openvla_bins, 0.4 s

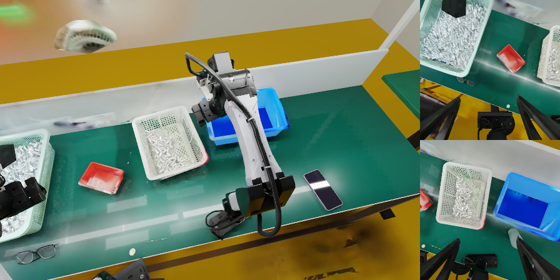R 4 -86 704, -23 14 96, 86 -43 27, 92. L -474 154 542, -23 16 96, 85 -46 28, 92. Camera 851, 0 -53 -85

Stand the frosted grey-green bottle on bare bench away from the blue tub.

187 165 155 134 138 123 255 128 128 128 128 128 128 255
